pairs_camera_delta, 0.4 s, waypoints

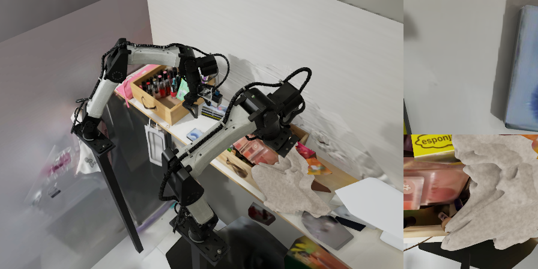R 211 17 909, 33 31 89, 71 54 -45, 94. L 2 -103 1268, 24 78 58, -58 60 -56, 88. Camera 1014, 0 -64 -77

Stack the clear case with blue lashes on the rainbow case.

R: position x=+0 y=+0 z=+0 | L: position x=-25 y=+10 z=-38 rotation rx=+0.1 ry=+5.7 rz=+3.7 grip=+1
